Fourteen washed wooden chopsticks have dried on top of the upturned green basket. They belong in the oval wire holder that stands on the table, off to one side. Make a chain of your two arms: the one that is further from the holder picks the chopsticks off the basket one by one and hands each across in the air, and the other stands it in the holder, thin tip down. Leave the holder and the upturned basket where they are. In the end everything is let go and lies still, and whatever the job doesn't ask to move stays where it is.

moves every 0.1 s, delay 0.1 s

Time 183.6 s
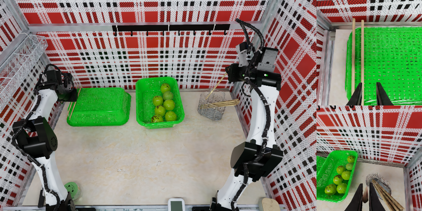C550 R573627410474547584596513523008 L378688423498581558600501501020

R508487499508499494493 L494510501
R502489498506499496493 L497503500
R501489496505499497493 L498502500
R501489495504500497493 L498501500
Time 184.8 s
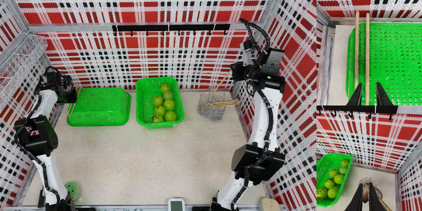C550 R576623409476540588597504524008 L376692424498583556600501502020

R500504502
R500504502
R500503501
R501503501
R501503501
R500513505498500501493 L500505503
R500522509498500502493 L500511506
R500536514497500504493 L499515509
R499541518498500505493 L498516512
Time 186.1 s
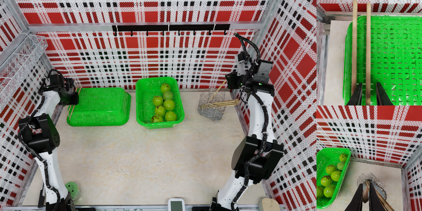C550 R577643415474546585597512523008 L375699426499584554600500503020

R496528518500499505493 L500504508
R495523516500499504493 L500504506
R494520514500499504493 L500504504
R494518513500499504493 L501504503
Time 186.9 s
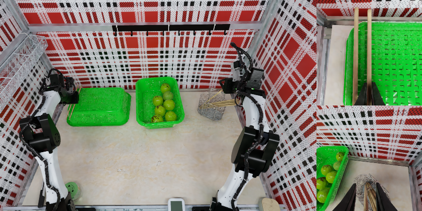C550 R577657422471546584596518523029 L374699428498583556600500502006

R494503503 L501504501
R494504503 L500504500
R496491501 L500492500502499500496
R499477498 L500480498504500500496
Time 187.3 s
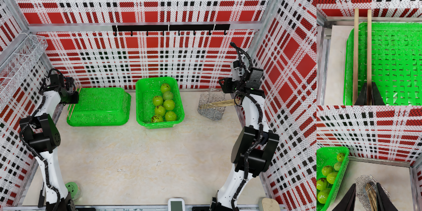C550 R576657422470545584595519524030 L374699428498583556600500502006

R484468492496497504500 L515465492508503501496
R466464486493495507500 L530450484513507502496
R446476480488493511500 L550444475517512502496
R434488476484492514500 L567437476523517503496
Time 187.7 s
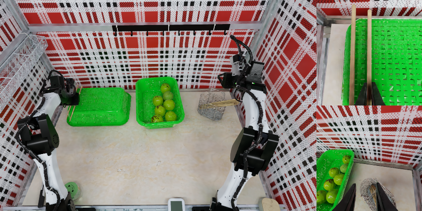C550 R571648422466545582594522526030 L378698424499582558600500501006

R432492473483492515500 L575433480527519504496
R435487472484493515500 L575435482529520505496
R437480472486494515500 L572439482529520505496
R437477471487494515500 L570443479529519505496
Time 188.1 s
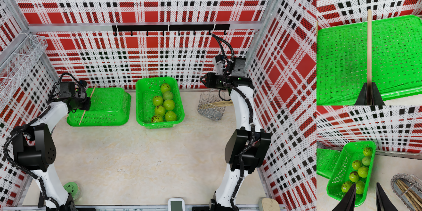C550 R548650417451553569586540531030 L402688415510571569598504482006

R437476471487494515500 L570444478528519505496
R437476471486494514500 L570443477528519504496
R438474472487494514500 L568442477528518504496
R439477474487494515500 L566444475528517504496
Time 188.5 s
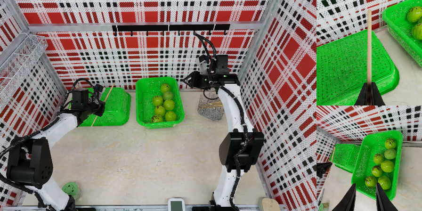C550 R526646411438553557577556531030 L427680406525557578592512462006

R439486476485494515500 L566446473528516504496
R440490478483494514500 L565447472528516504496
R446491481484495513500 L560448473527514503496
R452491483486495512500 L554449475525513503496
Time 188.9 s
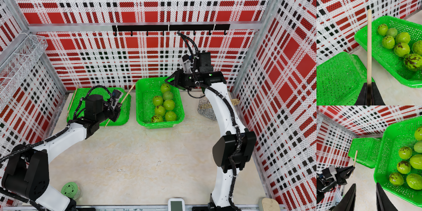C550 R505641404426550545565570530030 L452673397540543581581524447006

R466493486489497509500 L539453481522509502496
R476491491492498507500 L526458485519506501496
R488490496496500505500 L509465491514502500496
R496490499498501503500 L499470495511499499496
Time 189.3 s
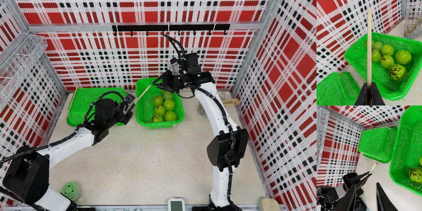C550 R493641400420548535558578524030 L467667392550532580573534441006

R500492500 L495473496508498499496
R500492500 L495475495507498499496
R501492500 L496476495507499498496
R501492500 L496476494507499498496
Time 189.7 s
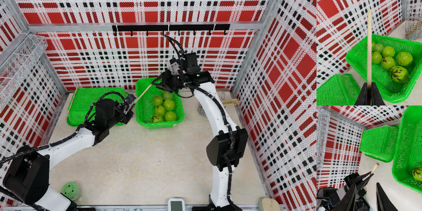C550 R492641399419548535556580521030 L467665392549531581573536442006

R501494500 L497478495506500498496
R501497499 L498485497504500499496
L500495499
L500502500
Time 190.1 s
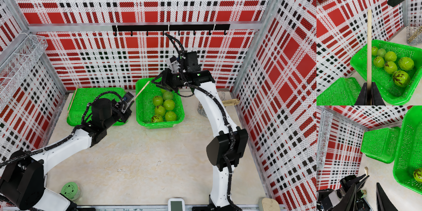C550 R492639400419547536556580523030 L466659391550525583574538445006

L500503500
L500503500
L500503500
L500503500
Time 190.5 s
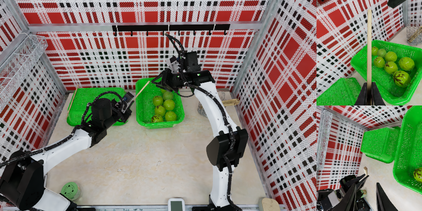C550 R492639400419547535556580522030 L466659391550524583574539445006

L500503500
L500503500
L500503500
L500503500
L500503500
R492503503 L500503500
R485506506 L500503500
R477510509 L500503500
R472514513 L500503500
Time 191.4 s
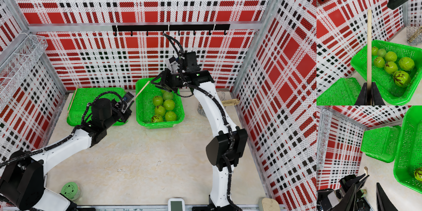C550 R490640399419547534556580523030 L466659391550524583574539445006

R474514516 L500503500
R478512517502503500500 L500503500
R485507516503503500500 L500503500
R489503513503503500500
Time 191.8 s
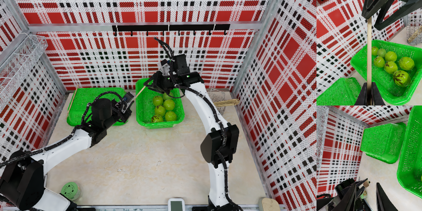C550 R482645401418548532556580522030 L466659391550525583574539445006

R493500511503503500500
R495499509503503500500
R496500507502503500500
R497501507502503500500
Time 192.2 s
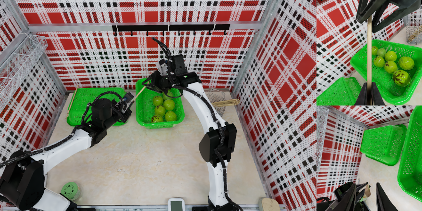C550 R480645403419548533556580523030 L466659391550525583574539444006

R497501506
R497501506501502500495
R497502504500501500495
R498503503
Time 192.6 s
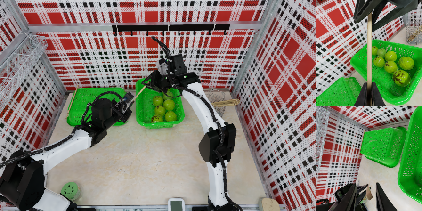C550 R480645404419547535556579523027 L466659391550525583574539444006

R499502502
hold
R500498500
R500498500501500500475
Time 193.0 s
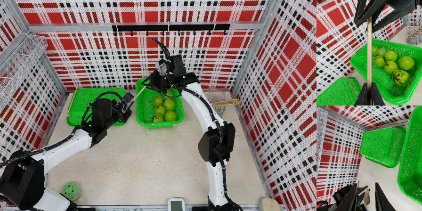C550 R480646404419547535557579522026 L466659391550525583573539444006

R500498500501500500475
R500498499501500500491
R500498499501500501493
R500498499500500501493
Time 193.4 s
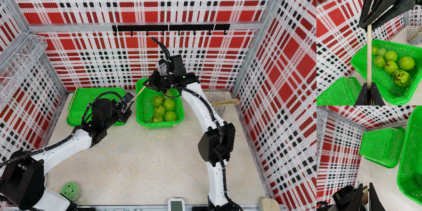C550 R480646405420548536557579522008 L466659391549525583574539445006

R500498499500500501493
hold
R500498499
hold
R500498499
R500497499
R500497499
R500497499
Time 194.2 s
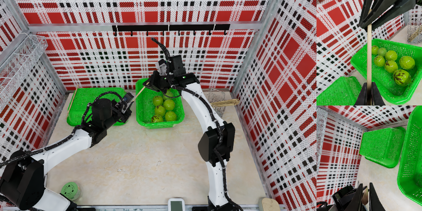C550 R480647405420547536557579522008 L466660391549525583574539445006

R501497499
R500497499
R500497499
R500497499
R500497499
R500497499
R500497499 L501499500500500500516
R500497499 L501499500500500500516
R501497499 L501499500500500500512
R501499497
R501500497
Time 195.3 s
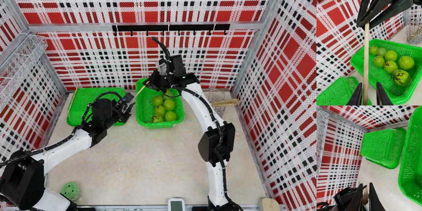C550 R479646405419546536556580522008 L466660391549525583574539445020

R501501498
R506501498501500497493 L492490492499498500500
R512500499502500496493 L485480484498497500500
R525495499504502494493 L462486493493491499500
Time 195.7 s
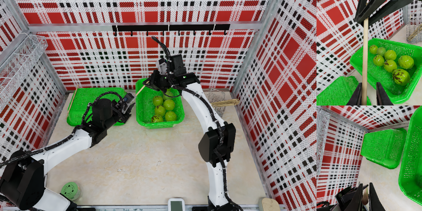C550 R480645405419546536556580523008 L466660390549527583573539444020

R536491499506504492493 L442491505490485498500
R552487501509506488493 L428505519486481497500
R564486503511508486493 L424514525483479498500
R571488503512509483493 L429514524482481497500
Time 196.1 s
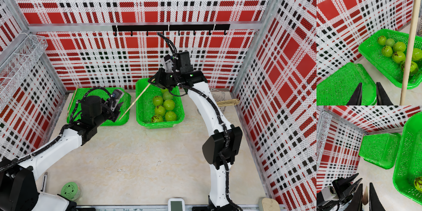C550 R489639403422547542560575528008 L449660392537536586581532452020

R573490502512509482493 L433516524482482497500
R573492501511508481493 L433521524481482497500
R573493502511508480493 L433523523480482497500
R574494503511508480493 L433522522480482497500
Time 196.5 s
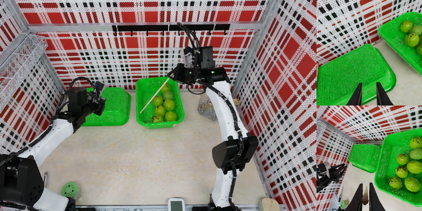C550 R511631404433549556572561532008 L426666402519550584591523466020

R574492503512508480493 L432520521481482497500
R575491502513508480493 L432521520481482497500
R574489503514508480493 L432522519480481497500
R574491504514508480493 L433523519480482497500
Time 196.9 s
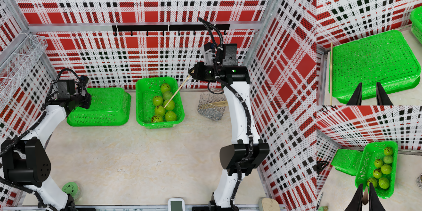C550 R534627405447551568584544532008 L403672411504565576597516482020

R574495506513508480493 L434523517480481497500
R573500509513508481493 L441525512482484498500
R571503511513508481493 L450526508484486499500
R563504512511507483493 L460530506487490499500
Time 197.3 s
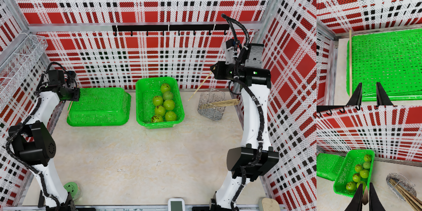C550 R556623406463547580592525528008 L383679421494576565599511496020

R554501512511505484493 L466531508490492500500
R541500511509504487493 L472529507493495500500
R533503510507503490493 L476524506496496501500
R521504508504502493493 L483512503498498501500
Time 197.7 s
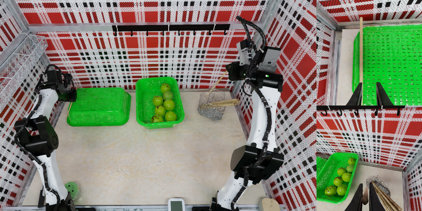C550 R572623408473543586596510525008 L374690424492582556600509502020

R514504506502501496493 L488501502
R509504505501501497493 L491494503
R508506504 L492494502
R508506504 L492495501
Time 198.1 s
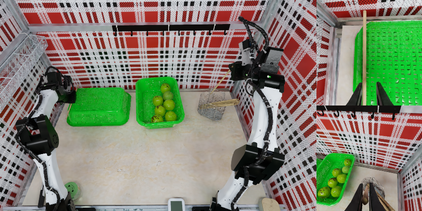C550 R574622409475541588597506525008 L372693425491583555600509503020

R508507504 L492496500
R507506503 L493497500
R506506503 L495500499
R504506503 L498502499
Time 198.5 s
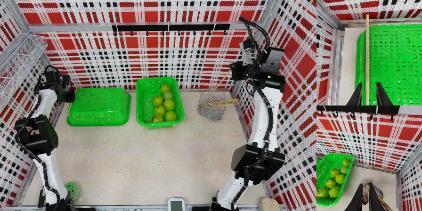C550 R575622409476541588597505525008 L371691425490582556600509503020

R503506503 L500502499
R502506503
R502506503
R502506503
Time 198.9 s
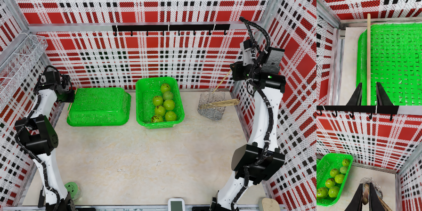C550 R575622409476541588597504524008 L370691425490582556599510503020

R501505502
R501504502
R500502501
hold
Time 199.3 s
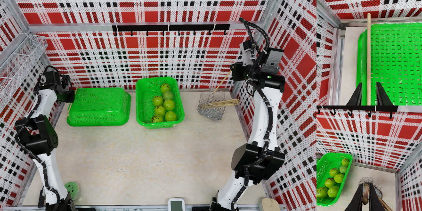C550 R576623410476542588597505524008 L370692425490582556599510503020

hold
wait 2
R500508503500500501493 L499506503
R499517507500500502493 L499511506
R499531512499500504493 L498515508
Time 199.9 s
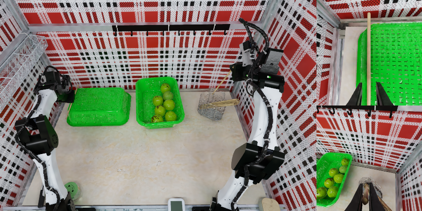C550 R576626410476542588597505524008 L370693425490583555599510503020

R498535515500500505493 L498513511
R496533517501499506493 L497508513503499501500
R496532519502499506493 L497503514504499501500
R495528520502498506493 L497502513504499501500
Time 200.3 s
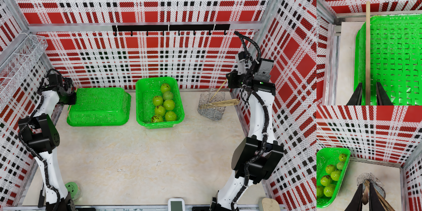C550 R577641414476546585597511522008 L370698426490584553600509503020

R495529519501498506493 L497503511
R493526517500498506493 L498503507
R492522514500497505493 L498504504
R492519512499497505493 L499504503
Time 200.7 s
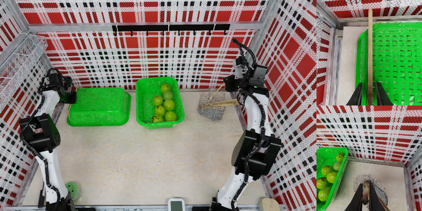C550 R578651420474546585596515522008 L369698429489583555599510504020

R491520510499497505493 L499504503
R491515506498498504523 L499504502500500500480
R491510502498498503523 L499504502500500500480
R491504501499498502518 L499503501500500500494
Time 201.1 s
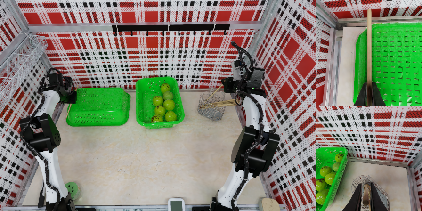C550 R578656422472545585596517522020 L369699429490582556599510504006

R491502501 L500503501500500500495
R491502501 L500503500500500500495
R491502500 L500503500499500500495
R492502500 L500503499
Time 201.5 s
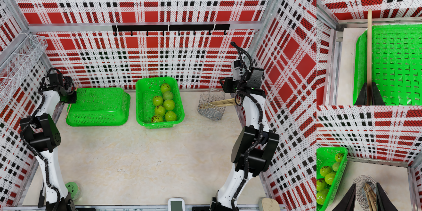C550 R578656422472545585596518523030 L369699430489582556599510504006

R495502500 L500503498
R498500500 L500503497
L501503497
L501503498
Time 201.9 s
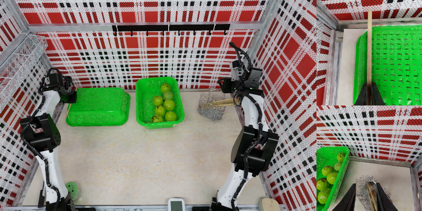C550 R576657422470545584595519523030 L369699430489582556599510504006

L501503498
L500503498
L500503498
L500503497
L501503498
L501502498
L500503498
L500502498
R502486498 L501490497501500500496
R503473496 L502478496504500500496
R485467491496498504500 L517463489509504500495
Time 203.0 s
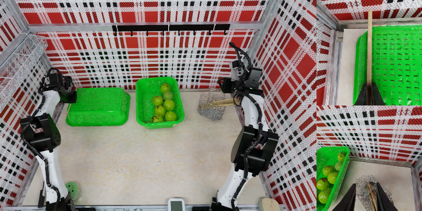C550 R576656422470546584595519524030 L369699430489582556599510504006

R465466486493495508500 L534448483514509500496
R447479480488493512500 L554441476518514501496
R432489476484491514500 L572435482525519502496
R428491474483491515500 L581429489531522502496
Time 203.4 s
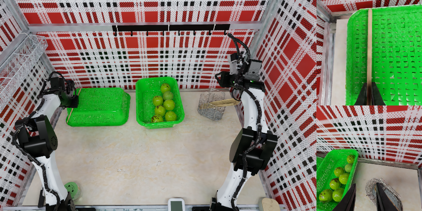C550 R567648421463547580593526527030 L378698419493583555600510498006

R431486472485492515500 L581424493535522502496
R434482472486493515500 L577422495537522501496
R435481472486494515500 L575423493537521500496
R434476471487494515500 L576425491536521500496
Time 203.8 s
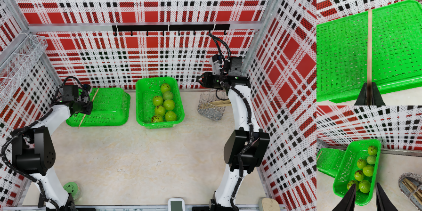C550 R544649416448553567584544530030 L404691410505574568597513478006

R434475472487493515500 L578426488535521499496
R435477472486493515500 L579426485535522499496
R436479474486493515500 L578427483535521498496
R436486476485493515500 L576427481535520498496
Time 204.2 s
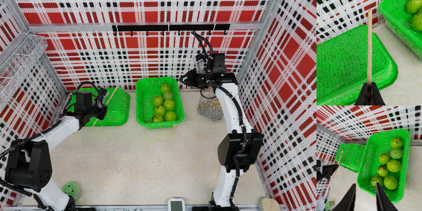C550 R522643409435552555574559532030 L429683403522560577590519460006

R436492478483493514500 L575427480534519497496
R443495481484494513500 L570428480533518496496
R450493483485495512500 L565429480532517495496
R464492485489497509500 L548434485528512495496
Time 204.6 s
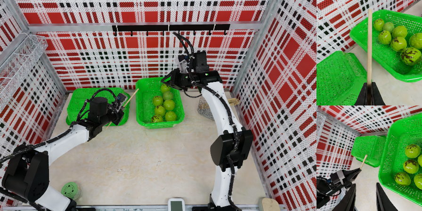C550 R501642403424550542563573528030 L455676394539547579578528444006

R473490490492498507500 L536438488525509494496
R486490493496499505500 L518443495521505493496
R493491497498500503500 L507448498518502493496
R498493498 L501452499516501493496
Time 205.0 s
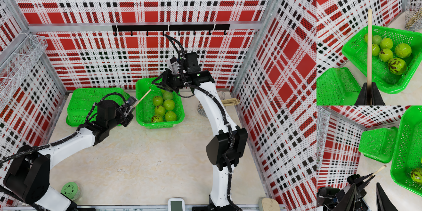C550 R492641400420548535557579523030 L466671391547539579572535440006

R499493498 L501454498515501493496
R499493498 L501455498514501493496
R499493498 L501456497514501493496
R499493498 L501459498513501493496
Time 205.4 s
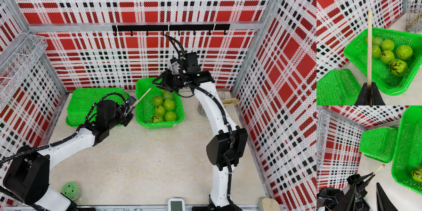C550 R492641400419548535557580522030 L466669391547536580572536441006

R499495498 L502467499510501495496
R499498498 L503481500506501497496
R499500498 L502494501503501499496
L502498501
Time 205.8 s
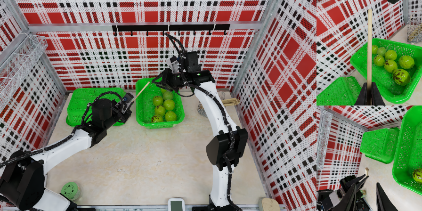C550 R492639400419547536556580523030 L466660391549526583574539445006

hold
L500502500
L500503500
L500503500
L500503500
L500503500
L500503500
L500503500
L500503500
R493502502 L500503500
R486505505 L500503500
R479509508 L500503500
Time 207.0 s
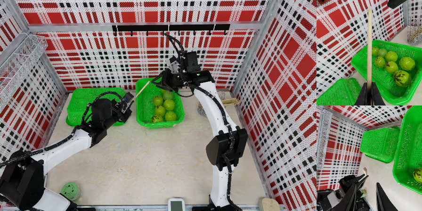C550 R491640399419547535556580523030 L466659391549524584574540445006

R476512514 L500503500
R479515518502503500500 L500502500
R483514520502504500500 L500502500
R488511519502504500500 L500503500
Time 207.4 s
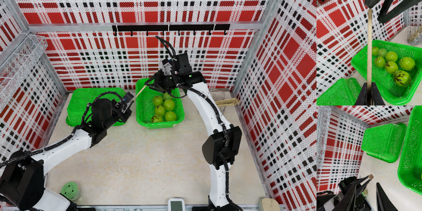C550 R483642400418547532555580523030 L466659391549524584574540445006

R491511518502504500500 L500502500
R495510516501503499500 L500502500
R498505513502503499500 L500502500
R499502511502503500500 L500502500
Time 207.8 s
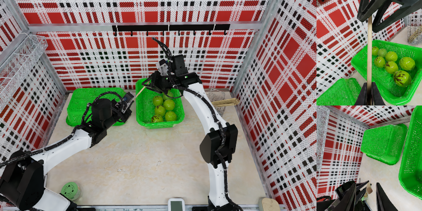C550 R480645402418547533555580523030 L466659391549524584574540445006

R500502509502503500500 L500502500
R500502508502502500500 L500502500
R500503508502502499495
R500503507501502499495
